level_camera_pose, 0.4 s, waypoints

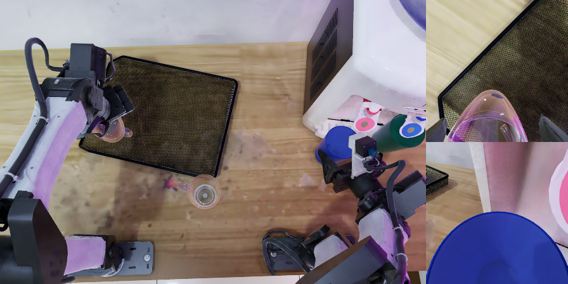R 282 744 203, -32 38 87, 94 1 34, 67. L -253 725 278, -16 96 24, 85 1 53, 91. Camera 808, 0 96 28, 100 0 0
R571686301468538587594501534067 L437681320484596524585501553091

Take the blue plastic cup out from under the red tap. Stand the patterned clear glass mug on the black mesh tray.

R571683301468539587594500534026 L437679319484596525585500553091
